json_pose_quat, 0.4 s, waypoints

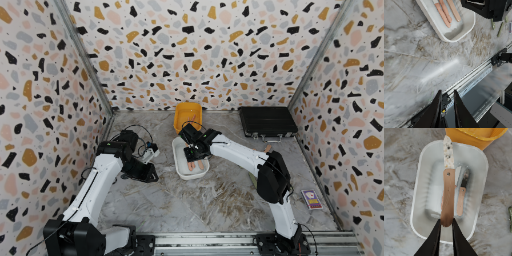R 344 48 117, 34 15 -93, 36 -93 -2, 21. L 200 208 181, 4 -47 -88, -36 -83 43, 22. Camera -126 67 871, 65 -1 -76, -1 -100 1
{"right": {"position": [0.344, 0.048, 0.117], "rotation": [0.043, -0.965, -0.179, -0.184], "gripper": 0.021}, "left": {"position": [0.200, 0.208, 0.181], "rotation": [0.235, 0.955, -0.171, 0.065], "gripper": 0.022}}

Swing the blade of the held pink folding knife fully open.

{"right": {"position": [0.350, 0.043, 0.108], "rotation": [0.007, -0.979, -0.091, -0.182], "gripper": 0.000}}
